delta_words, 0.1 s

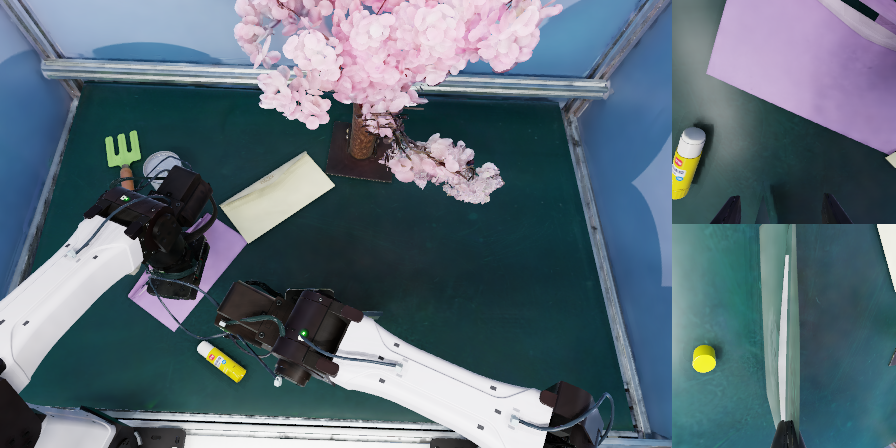R -22 675 154, 3 92 38, 1 -38 92, 1. L -228 734 228, 0 100 -1, 14 1 99, 45. Camera 843, 2 91 41, 100 -2 0

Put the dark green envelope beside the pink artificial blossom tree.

R left 9 up 7 away 2 tipaway 1 close 1 L tipaway 0 open 1
